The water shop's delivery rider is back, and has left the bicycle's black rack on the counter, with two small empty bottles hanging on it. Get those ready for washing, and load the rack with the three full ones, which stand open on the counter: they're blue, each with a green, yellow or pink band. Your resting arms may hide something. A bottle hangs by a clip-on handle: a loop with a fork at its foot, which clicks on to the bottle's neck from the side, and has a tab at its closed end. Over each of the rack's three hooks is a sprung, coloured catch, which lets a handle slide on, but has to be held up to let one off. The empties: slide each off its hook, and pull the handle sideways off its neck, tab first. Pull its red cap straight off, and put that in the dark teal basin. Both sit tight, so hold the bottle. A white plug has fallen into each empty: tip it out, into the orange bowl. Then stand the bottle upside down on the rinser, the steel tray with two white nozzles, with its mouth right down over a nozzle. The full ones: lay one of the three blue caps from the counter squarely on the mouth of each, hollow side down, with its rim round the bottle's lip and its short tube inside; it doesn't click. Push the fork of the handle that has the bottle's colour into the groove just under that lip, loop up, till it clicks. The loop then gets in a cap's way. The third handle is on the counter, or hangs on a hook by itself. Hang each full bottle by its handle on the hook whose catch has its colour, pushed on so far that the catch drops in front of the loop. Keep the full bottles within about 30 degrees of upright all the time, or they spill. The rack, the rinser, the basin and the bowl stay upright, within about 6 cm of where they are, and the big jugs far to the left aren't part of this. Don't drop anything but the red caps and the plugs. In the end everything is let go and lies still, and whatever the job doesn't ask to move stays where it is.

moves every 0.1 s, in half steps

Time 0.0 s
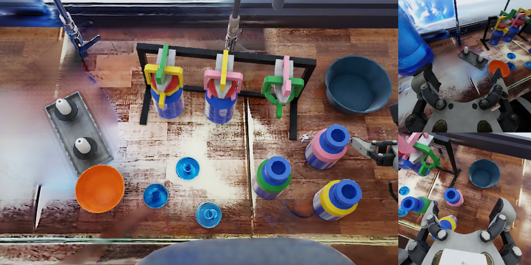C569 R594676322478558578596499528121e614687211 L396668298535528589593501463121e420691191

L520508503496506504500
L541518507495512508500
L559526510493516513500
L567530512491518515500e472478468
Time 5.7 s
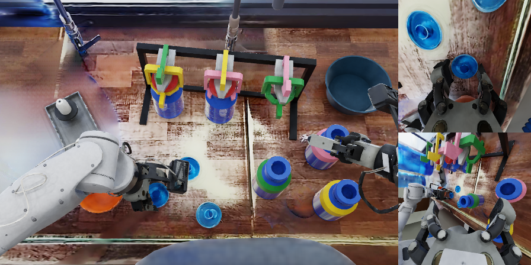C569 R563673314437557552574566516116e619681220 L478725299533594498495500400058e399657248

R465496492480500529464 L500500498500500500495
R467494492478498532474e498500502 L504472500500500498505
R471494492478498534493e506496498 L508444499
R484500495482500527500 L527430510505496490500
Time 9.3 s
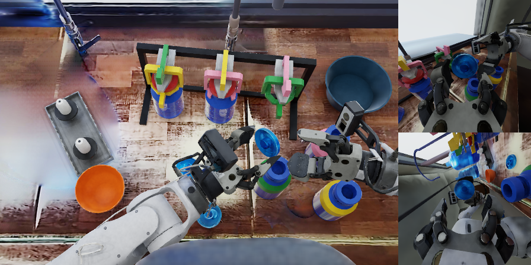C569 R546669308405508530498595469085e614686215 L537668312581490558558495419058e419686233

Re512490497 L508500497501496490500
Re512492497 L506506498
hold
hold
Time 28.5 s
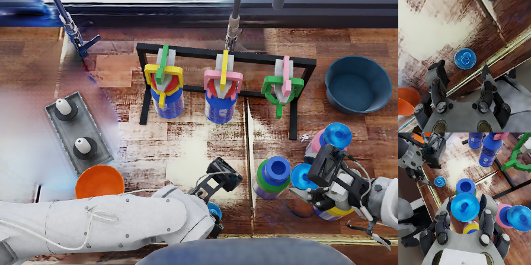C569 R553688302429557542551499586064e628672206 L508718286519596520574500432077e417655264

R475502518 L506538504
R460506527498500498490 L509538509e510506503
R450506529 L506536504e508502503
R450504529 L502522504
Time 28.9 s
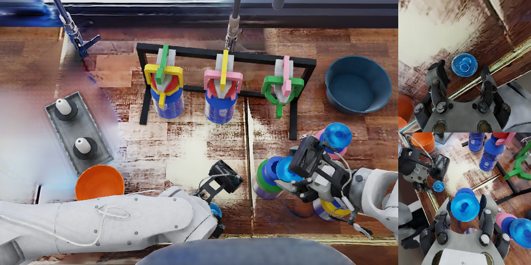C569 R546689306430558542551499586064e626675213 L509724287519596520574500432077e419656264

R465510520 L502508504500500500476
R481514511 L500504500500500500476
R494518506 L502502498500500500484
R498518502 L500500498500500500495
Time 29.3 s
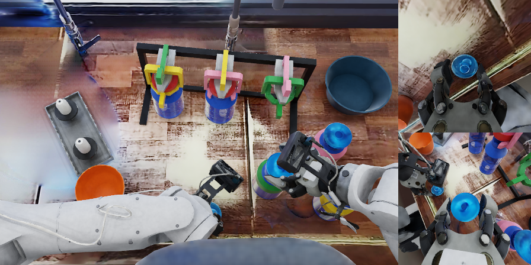C569 R542691309430557542551499586064e623678216 L509725287519596520574500433057e419657264

R500516500 L500500500
R500516498
R500512500 L500488500500500500506
R500510500 L500476500
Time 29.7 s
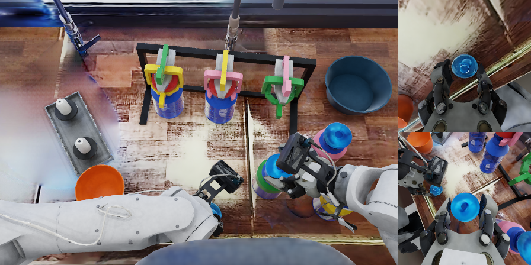C569 R542693309430557542551499586064e623678215 L509724287518596520574500432057e419656264

R500510500 L500470502
R500510498 L500482504e499480508
R502508498 L500486504e499480510
R502508500 L498486504
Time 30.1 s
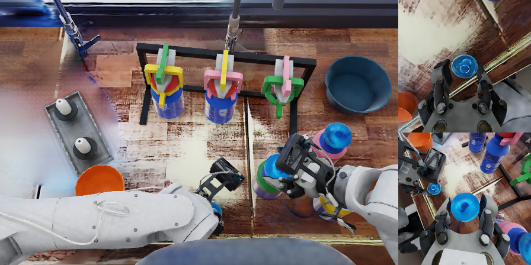C569 R542694308429557542551499586064e623678215 L510720287519596520574500432057e419653266

R502508500 L500484502
R502506500 L500486500
R502506500 L500486502
R502506500 L500486502
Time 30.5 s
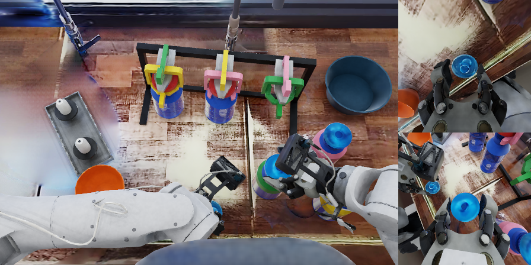C569 R542694308430557542551499586064e622678215 L510718287518596520574500432057e419651267

R502506500 L500488502
R502506500 L500492502e498484506
R502506500 L500496502e498486504
R502504500 L498500504
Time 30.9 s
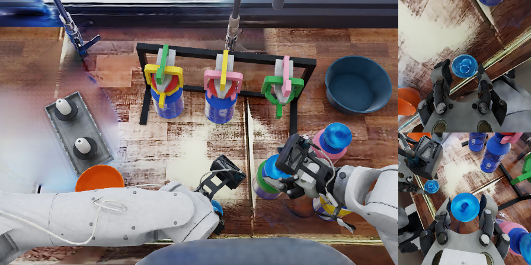C569 R542694308430557542551499586064e622678215 L510716287519596520574500432057e419649267

hold
hold
hold
R500502500500500498522 L503488508506500494500
R500502500500500498522 L507476512511502489500
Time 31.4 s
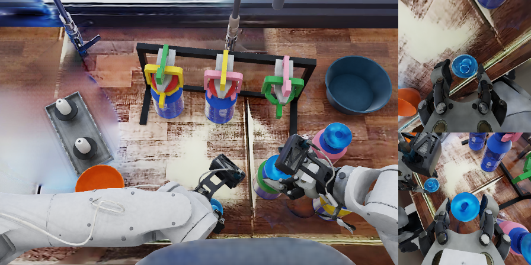C569 R542695308430558542551499586075e623678215 L510715288521595523574500432057e417649266

R502492498502500500516 L513456519521502481500
R506484498 L520442523526504474500
R516450493498500504500 L518436525528504472500
R523422490494500506500 L520436523528504472500
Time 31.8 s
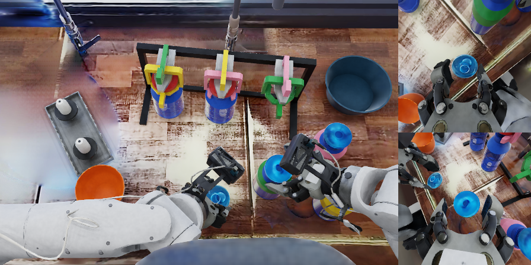C569 R544690307429558540550502586084e624677216 L514704293538584539572500431057e411650262

R509412513491504513500 L518438523526502472500e468526464
R488420531485506517500 L520438523526504472500e469530462
R474434532480504523500 L518440523526502472500
R470444528478504528500 L518440523528502472500
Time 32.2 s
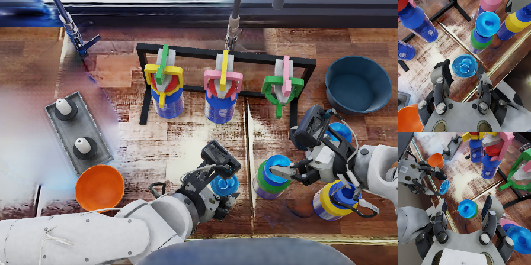C569 R542677311423553535552521583084e623675224 L518691299554566553570500429057e405654256

R479462515476506528500 L515442521528504472500
R486472505474506528500 L515446521526504472500
R492480501474506528500 L513450519526502472500
R494478500476506528500e504496500 L511454517526502472500e488532465
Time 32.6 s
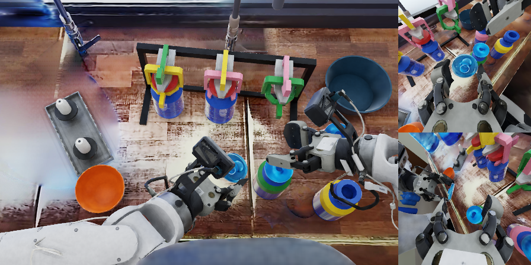C569 R540672311416545530549543576084e621676227 L521680303565544562569500427057e401657251

R494482496474504528500e506496496 L511460515526504474500e489534463
R498486496474506526500 L509464517526502472500
R496486496474506526500 L507470516526502472500
R494484496474506528500 L505474514526502474500
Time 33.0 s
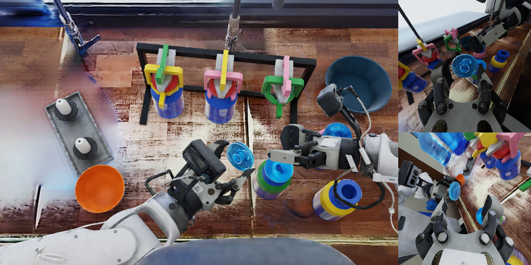C569 R538669310408532525540567562084e621677226 L524670306574513566567502425057e400664244

R496482498472506528500 L503478512526502474500
R496482498472506528500 L507478512526502474500
R496482498474506528500 L507480512526502474500
R494484496474506528500 L507478510526504472500
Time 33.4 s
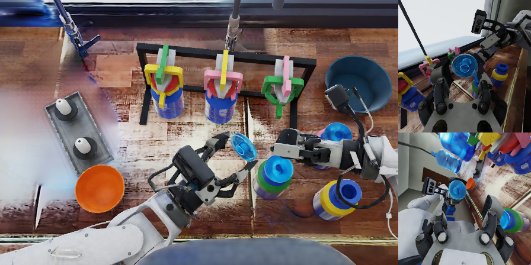C569 R537666309405519523528585545084e618680224 L525664308575485564566504425057e403669242

R494484496474506528500 L507480510526504472500
R496482496474506528500 L507478512526502474500
R496482498474506528500 L507484512521502481500
R496482498474506528500 L505488510515502485500e528526496
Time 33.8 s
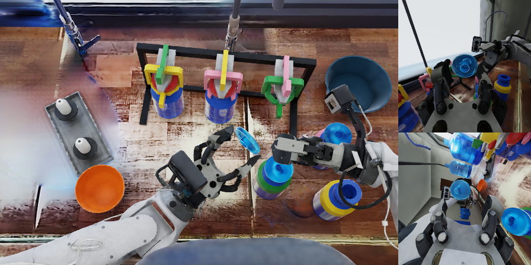C569 R536663308403505525512596527084e615684221 L527660310572462558565506424057e408674241

R478486501477504522500 L500494506507500491500e518518495
R462488505483504517500
R441488510493502511500
R429490515
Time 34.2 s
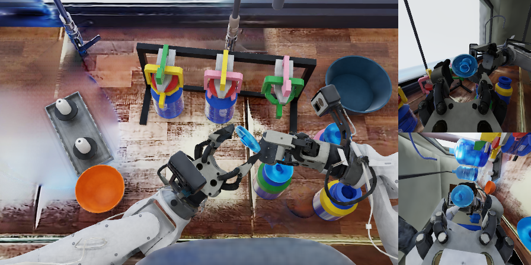C569 R530662310404499528503599516084e611687221 L527660310571460557565506424057e410676241

R449488509
R468488504
R476494508
R482496503500500500471
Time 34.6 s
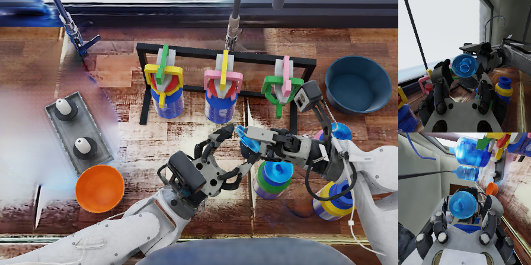C569 R522661312404498527503599517080e607689225 L527660311571460558565506424057e410676241

R492494503500500500471
R498494502502500500480
R498498500500500500492 L502494498
R498500500500500500492 L502494498
R498500500500500500492 L502494498
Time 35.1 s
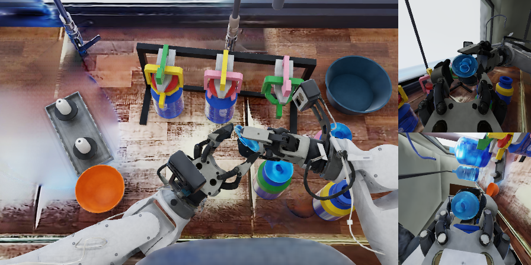C569 R521660312404498527503598517064e607689226 L526660311571460558565506424057e410676241

L502494498500500500528
L502494498500500500528
L502500500500500500520
L500504502
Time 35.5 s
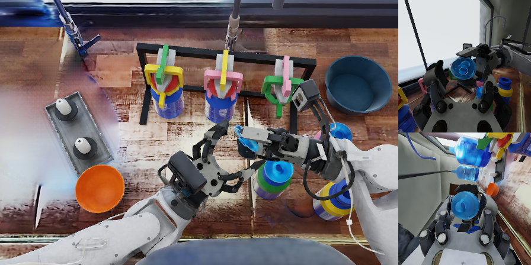C569 R521661312404498527503598517064e607689226 L527659310571459558565506424084e410676241

L500504502
L500504500
L500504500
R502498500 L494508496
L489510493
R531500490504500496490 L467518488498502504500
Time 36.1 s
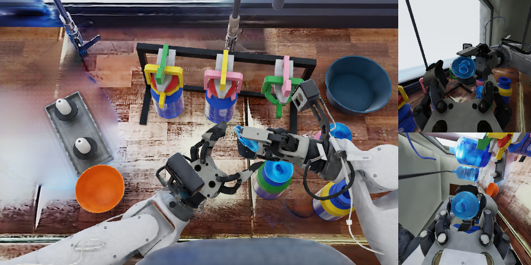C569 R522661311404498527503598517064e608688225 L525659309571459557565506424084e408675240

R561500482507500491490 L447522484496502506500
R567500481507502489490 L443522488496500506500
R565500480511502485490 L444506506495502508500
R568500473517500481490 L441496524491504515500
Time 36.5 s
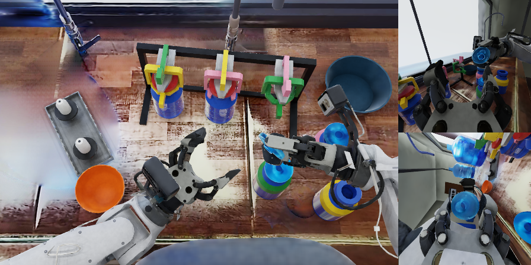C569 R534660307404504527511596524064e615685220 L515662308574465557563507422084e399669235

R574500475517500479490 L434486536491502517500
R574504475517502479490 L438484536491504517500e457452481
R573504475516502477490 L440486538491504519500e463456482
R567506476516502477490 L442488538491504517500
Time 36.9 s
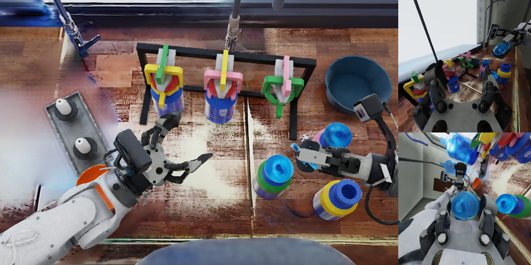C569 R548661303405515529525590535064e623679213 L503659315580478556558508419084e390659232

R569506475518502477490 L447488540491504519500
R570510471518500475490 L445490544489504523500
R555510478515500479490 L454490537491504519500
R553514478517502479490 L457492539491504521465
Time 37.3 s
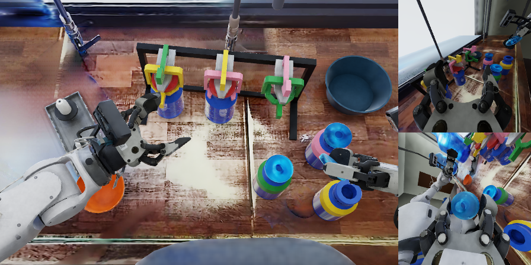C569 R559662299408524531536582545064e627674207 L495657321584491554554509417084e386652231

R560518474522502472490e521470453 L457498541486506525465
R543512483513502481490e524464462 L464492534493502516476
R537520483513500479490 L472494532491504519494
R545528479520500475490 L472506534484508525500
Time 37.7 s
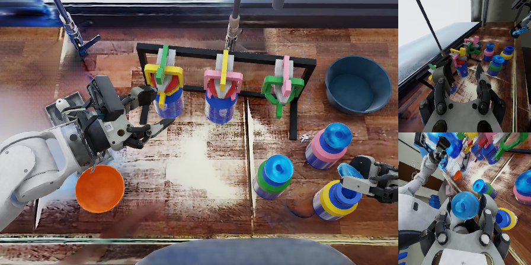C569 R570666295414535536550566555064e629670198 L488658327587511548547509412051e385646234

R547532479524502470490 L469498546484508529500
R541536479524502470490e499488448 L475500544484508531500
R535538480524500470490e498484446 L479502542484510531500
R533546478520500469490 L481504541484510531500e532490556
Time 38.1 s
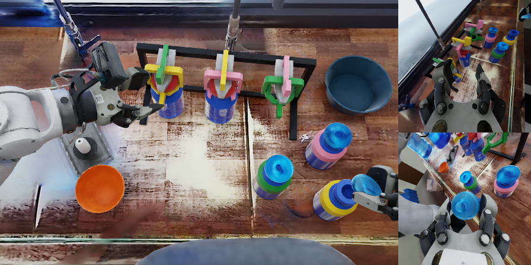C569 R578673291423546544563543565064e627670190 L484660335585537539539507408051e389643243

R531544480522502470490 L481504543482508531500e538488562
R531540482524502472490 L483500541482508529500
R517524487513502485490e491492462 L488496529491506517500
R515520489511502487490e498484464 L490500525493504515500
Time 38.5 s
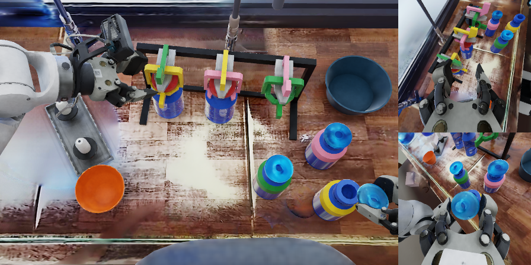C569 R583680289431551552569523568064e623673182 L481660341579554530533504406051e396640253

R519528487513498481490 L485508521489504519500
R517524487513500483490 L489502523489506517500
R511514491509502489490 L491502517493504511500
R508510493507500491490 L493504513495502508500
